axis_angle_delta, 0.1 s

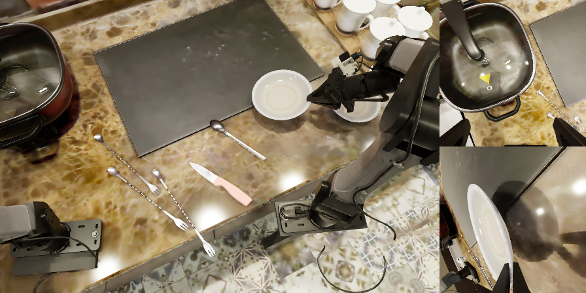R 286 -332 83, 28 64 -72, -26 -67 -70, 5. L 277 355 315, 46 1 -89, -2 -100 -2, 92. Camera -107 -54 713, 40 -4 -91, -9 -100 0

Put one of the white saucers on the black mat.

right position: 8.4 1.1 0.6; rotation: 0.34 -0.07 -0.94 12.9; gripper: 0.0
